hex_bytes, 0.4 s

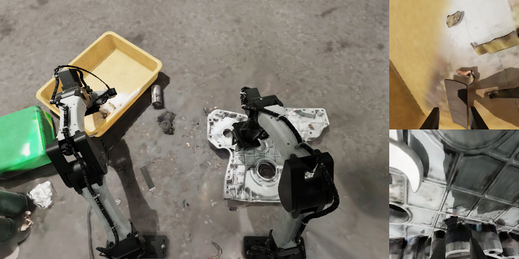R 151 811 270, -26 95 -18, 33 -9 -94, 26. L -421 836 468, -19 88 44, 35 48 -81, 32. Camera 885, 0 92 38, 100 0 0

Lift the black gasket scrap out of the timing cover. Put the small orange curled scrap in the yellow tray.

800800800800800800BA68917AD5987F080D712A7F
